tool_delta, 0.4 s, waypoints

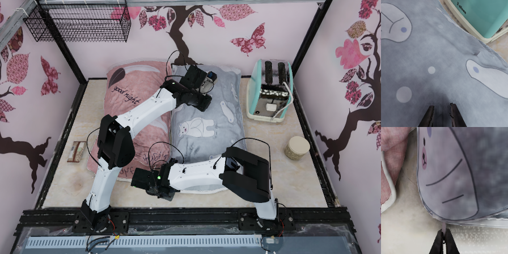R -131 844 288, -20 95 25, 91 28 -32, 4. L 53 697 609, 44 75 49, 74 1 -68, 20. Camera 869, -1 82 57, 100 2 0

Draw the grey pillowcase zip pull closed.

R500497499501500500496 L514499500500506500501
